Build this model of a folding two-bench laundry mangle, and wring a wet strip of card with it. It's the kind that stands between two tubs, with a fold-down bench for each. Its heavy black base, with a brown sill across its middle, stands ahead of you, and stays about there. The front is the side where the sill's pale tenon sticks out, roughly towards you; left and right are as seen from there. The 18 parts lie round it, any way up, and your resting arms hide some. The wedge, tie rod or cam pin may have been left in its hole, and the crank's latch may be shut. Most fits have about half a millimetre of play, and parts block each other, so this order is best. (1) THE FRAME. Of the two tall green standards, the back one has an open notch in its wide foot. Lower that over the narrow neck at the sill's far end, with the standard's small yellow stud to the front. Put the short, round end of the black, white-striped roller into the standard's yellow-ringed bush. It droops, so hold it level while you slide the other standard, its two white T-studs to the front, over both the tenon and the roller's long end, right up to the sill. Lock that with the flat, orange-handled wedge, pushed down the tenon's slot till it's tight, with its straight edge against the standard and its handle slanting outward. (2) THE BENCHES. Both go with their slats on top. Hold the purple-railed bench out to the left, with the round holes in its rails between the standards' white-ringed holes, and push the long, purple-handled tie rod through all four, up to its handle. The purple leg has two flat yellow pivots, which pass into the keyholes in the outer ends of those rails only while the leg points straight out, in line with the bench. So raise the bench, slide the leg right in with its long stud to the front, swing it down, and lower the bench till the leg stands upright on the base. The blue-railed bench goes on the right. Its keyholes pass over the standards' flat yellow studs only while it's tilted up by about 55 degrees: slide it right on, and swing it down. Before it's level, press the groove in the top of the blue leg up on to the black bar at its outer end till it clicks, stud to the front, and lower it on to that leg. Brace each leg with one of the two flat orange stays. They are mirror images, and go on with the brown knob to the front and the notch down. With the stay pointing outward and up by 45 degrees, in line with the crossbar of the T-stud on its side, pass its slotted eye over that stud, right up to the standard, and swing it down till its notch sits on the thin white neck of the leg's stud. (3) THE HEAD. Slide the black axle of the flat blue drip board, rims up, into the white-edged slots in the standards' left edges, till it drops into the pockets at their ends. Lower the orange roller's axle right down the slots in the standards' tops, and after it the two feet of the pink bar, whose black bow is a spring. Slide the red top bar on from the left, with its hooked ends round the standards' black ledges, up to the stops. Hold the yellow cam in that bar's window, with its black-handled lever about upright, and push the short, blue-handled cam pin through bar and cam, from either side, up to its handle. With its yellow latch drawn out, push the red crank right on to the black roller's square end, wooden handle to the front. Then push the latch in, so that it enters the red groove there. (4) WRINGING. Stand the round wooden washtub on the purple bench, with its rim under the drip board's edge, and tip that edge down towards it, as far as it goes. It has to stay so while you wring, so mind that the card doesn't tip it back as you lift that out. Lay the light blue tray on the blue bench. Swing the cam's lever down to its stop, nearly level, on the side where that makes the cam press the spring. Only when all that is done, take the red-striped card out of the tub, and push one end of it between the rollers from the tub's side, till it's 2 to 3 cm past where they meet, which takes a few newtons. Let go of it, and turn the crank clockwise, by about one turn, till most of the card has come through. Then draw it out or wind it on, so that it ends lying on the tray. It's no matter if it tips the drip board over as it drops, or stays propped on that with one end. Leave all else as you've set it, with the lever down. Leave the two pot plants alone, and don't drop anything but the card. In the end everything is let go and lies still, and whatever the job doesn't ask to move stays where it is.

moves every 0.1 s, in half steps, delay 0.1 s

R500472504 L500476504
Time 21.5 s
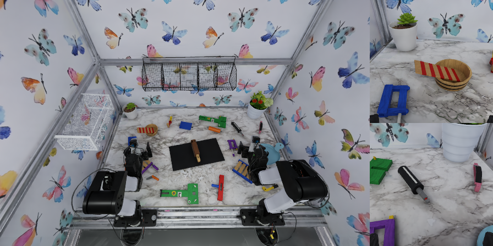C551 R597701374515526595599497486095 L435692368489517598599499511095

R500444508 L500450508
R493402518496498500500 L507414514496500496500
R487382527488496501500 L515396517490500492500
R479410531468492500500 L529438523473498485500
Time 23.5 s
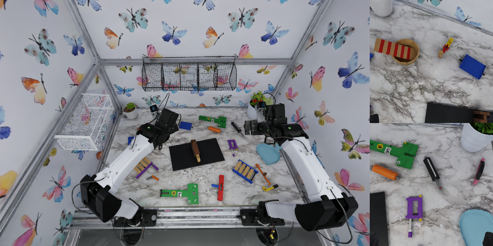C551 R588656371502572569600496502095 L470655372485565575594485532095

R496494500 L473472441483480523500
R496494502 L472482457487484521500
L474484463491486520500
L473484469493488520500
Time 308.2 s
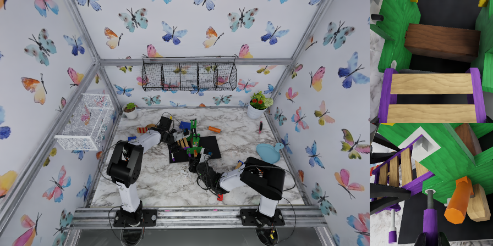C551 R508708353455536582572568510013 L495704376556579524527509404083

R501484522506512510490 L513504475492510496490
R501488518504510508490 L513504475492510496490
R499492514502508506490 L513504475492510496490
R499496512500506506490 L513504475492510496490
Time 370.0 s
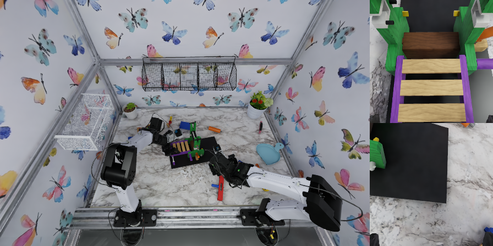C551 R552699345501572569593473527094 L491699369571569513519499402093

R570494467467480468500 L500504500
R557494473473484475500 L502504500
R553496472471480475500
R553502472465476474500
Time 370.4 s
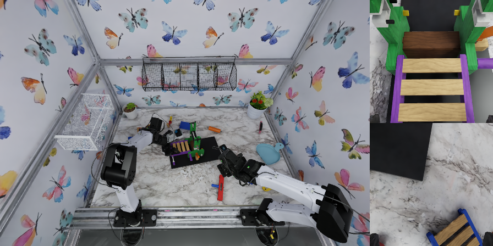C551 R562697341507579561587466535094 L490700369571569513519499402093

R559508479459476476500
R557510483455472478500
R547516484451468482500
R543522484449466486500
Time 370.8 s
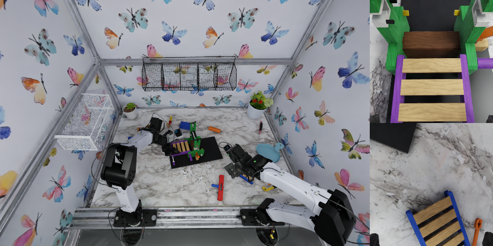C551 R573698339512587547581464547094 L490700369571569513519499402093

R541526480444464491500
R541524476444462497500
R539518478448464506500
R537514478449466512500
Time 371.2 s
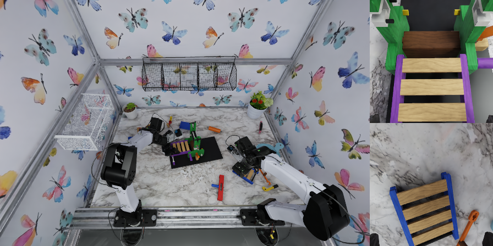C551 R582702339512596526574473562094 L490700369571569513519498402093

R535512484455470518500
R531510485463474520500
R517506487471478519500
R503512486479482515500
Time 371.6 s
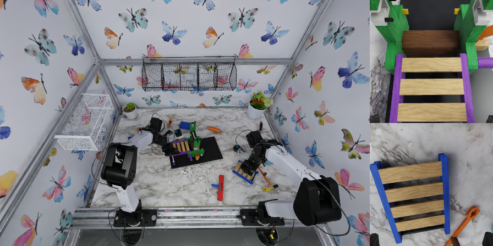C551 R590704339506599510570489571094 L490700369571569513519498402093

R493516486483486511500
R491520486488490509500
R493524486488494507500
R495528486488496507500
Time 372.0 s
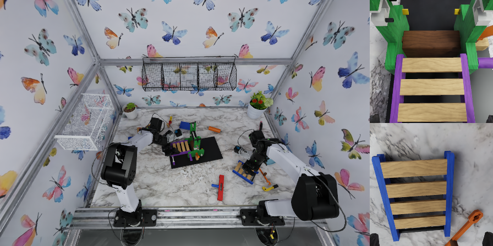C551 R591705338502600506566494575094 L490700369571569513519498402093

R495528486488498507500
R497528486488498507500
R495524488490498506500
R495518488490498506500
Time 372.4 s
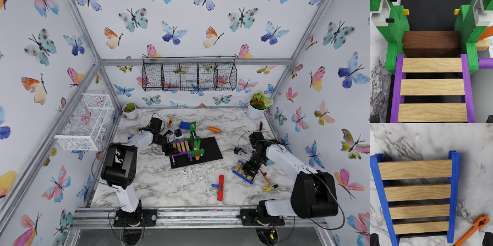C551 R591708338501600505566496575094 L490700369571569513519498402093

R495512488490498506500
R495510488490498506500
R495510486490498506500
R495510486490498506500
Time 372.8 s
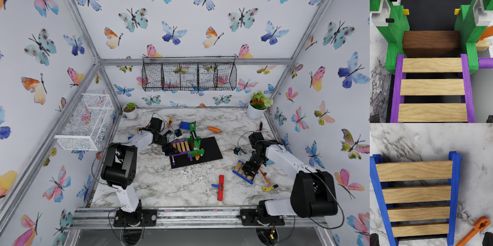C551 R591709338501600504566496575094 L490700369571569513519498402093

R495508488492498506500
R497506488494498504500
R496502490
R498502492
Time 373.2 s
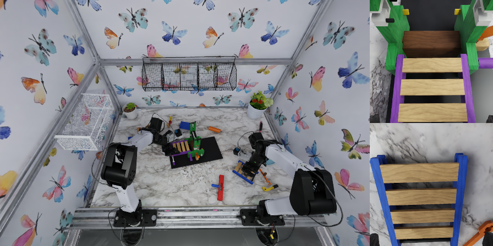C551 R590710337499600502565499576094 L490700369571569513519498402093

R500500494
hold
hold
hold
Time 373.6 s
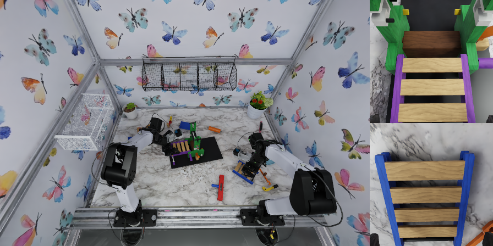C551 R590710336498600501565501576094 L490700369571569513519498402093

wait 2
R502518496500498498500
R502534490
R500546494500496498500
R500546508
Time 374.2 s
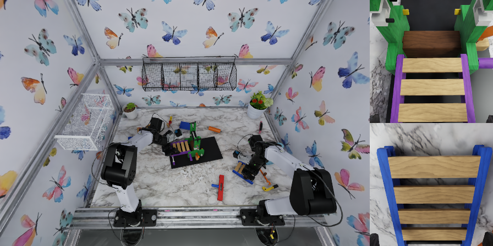C551 R590714333498600497565503576094 L490700369571569513519498402093

R499536520508498498500
R499532520508498500500
R497530518506498500500
R493530514
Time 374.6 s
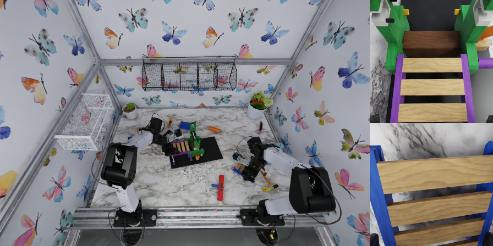C551 R591717334500600499565500576094 L490700369571569513519498402093

R490522500
R492512494
R494502506
R496498510
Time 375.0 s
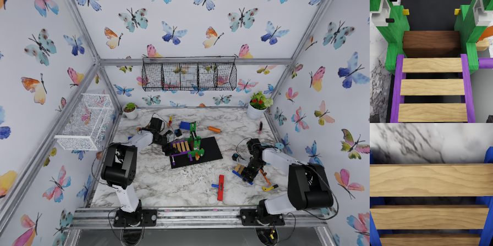C551 R591720334500600498564502576094 L490700369571569513519498402093

R496498510
R498498508
R498498506
R498498506
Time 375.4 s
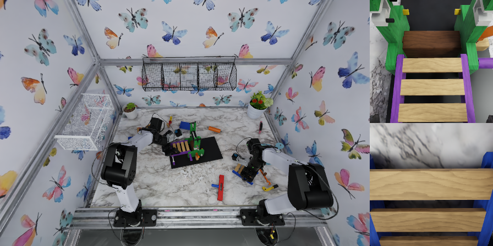C551 R591720334499600499564502577094 L490700369571569513519498402093

R500498504
hold
R500498502502500500460
R500498502502500500460
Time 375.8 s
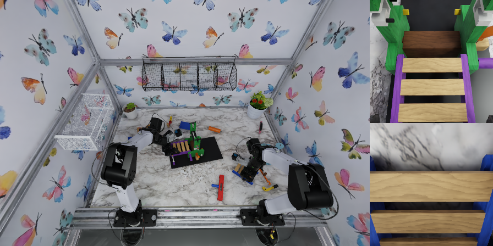C551 R591720335499600499564501577089 L490700369571569513519498402093

R500498502502500500460
R500498502500500500460
R502500502500500500460
R502490500
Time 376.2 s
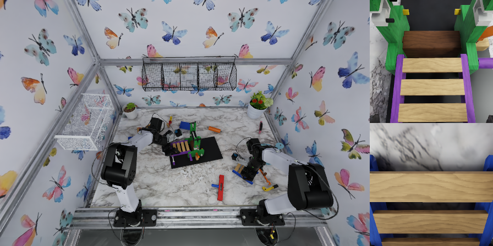C551 R591720335499600500564501577083 L490700369571569513519498402093

R502480500
R502466500
R502454500
R502444498
R502440492
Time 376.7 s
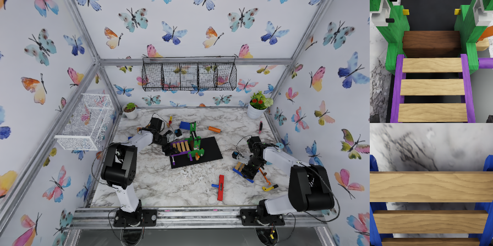C551 R590716336499600501564500577083 L490700369571569513519498402093

R503458488
R501476484
R501490484
R501494488
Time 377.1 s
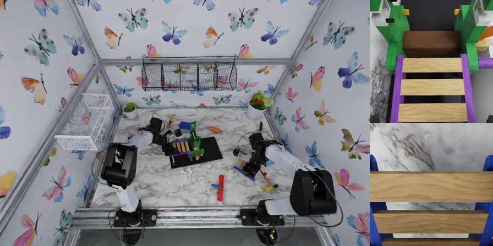C551 R590710336499600501564500577083 L490700369571569513519498402093

R500494492
R500494494
R500494496
R500494500
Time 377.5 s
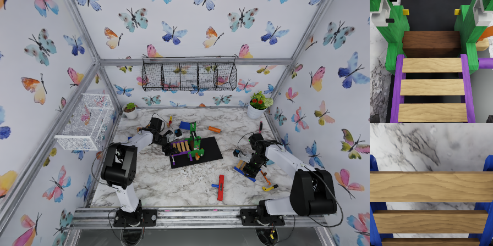C551 R591710335499600499564501577083 L490700369571569513519498402093

R500496502
R500498502
hold
hold
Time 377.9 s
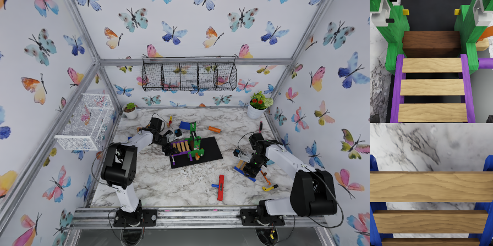C551 R591710335499600499564501577083 L490700369571569513519498402093

R501492522500498500490
R500484546498494500490
R499482572496492500490
R500490580494490500490
R500496576492488500490
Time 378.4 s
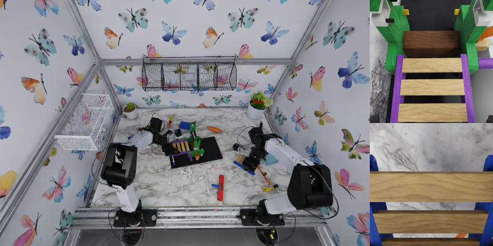C551 R590706344499600501562500578083 L490700369571569513519498402093

R502502546492490500490
R502506548494490500490
R502510552492490498490
R501510574494490498490
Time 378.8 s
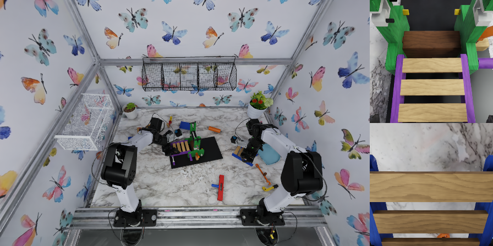C551 R589704355499600501559500581083 L490700369571569513519498402093

R501512554494492498490
R504518550494492498490
R505522554492490498490
R505528574492488498490
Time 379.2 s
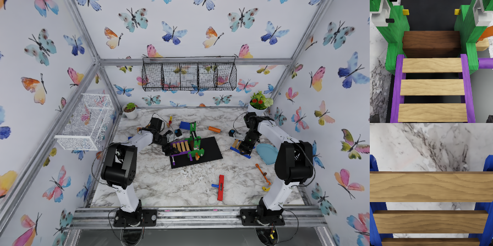C551 R589704367498600501556500583083 L490700369571569513519498402093

R505528554492490498490
R506534548494492498490
R506536548498494498490
R505538560
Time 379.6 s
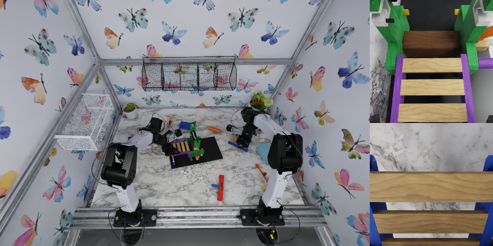C551 R588706378498600502553500585083 L490700369571569513519498402093

R505542558500496498490
R506548534
R510552510496496498490
R510554498494498498490
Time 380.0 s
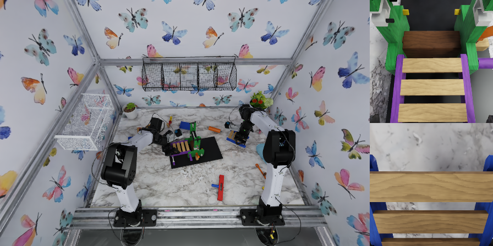C551 R588709386498600503551498586083 L490700369571569513519498402093

R508556494492498498490
R508558492492498498490
R508556492492498498490
R510554492492500498490
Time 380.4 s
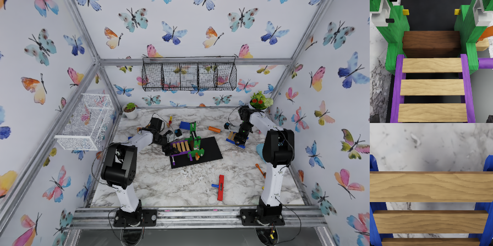C551 R588712386498600503551498586083 L490700369571569513519498402093

R510554492492500498490
R510554492492500498490
R510548490492500498490
R510542492494500498490
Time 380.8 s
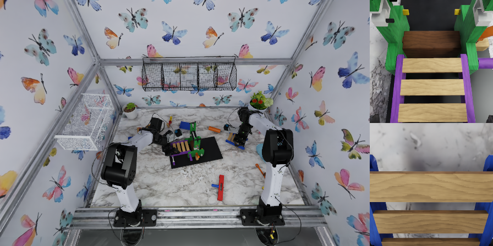C551 R588715386498600502551499586083 L490700369571569513519498402093

R510536492494500498490
R510534492494500498490
R510534492494500498490
R510534492494500498490
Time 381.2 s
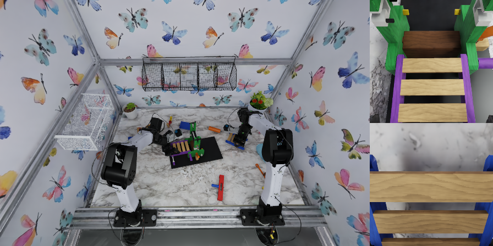C551 R588716386498600502551499586083 L490700369571569513519498402093

R508530492494500498490
R506520494
R504506498
hold
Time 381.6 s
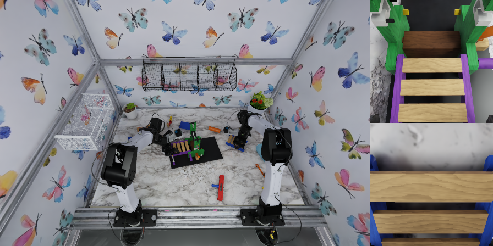C551 R589720385499600499551501586083 L490700369571569513519498402093

hold
hold
hold
hold
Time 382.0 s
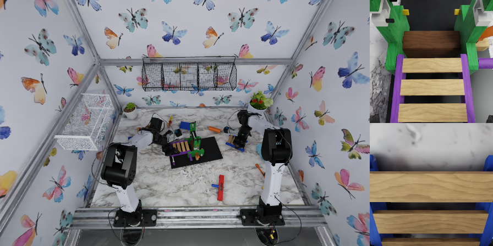C551 R589720385499600500551501586083 L490700369571569513519498402093

R500498500500500500514
R498500500500500502513
R498500500500500502512
hold
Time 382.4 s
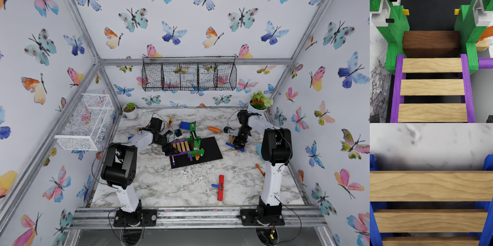C551 R589720385499600500551501586094 L490700369571569513519498402093

R498482490496500500500
R499466480492500500500
R489436481493498514500
R480408491497494526500
R482390497502496540500
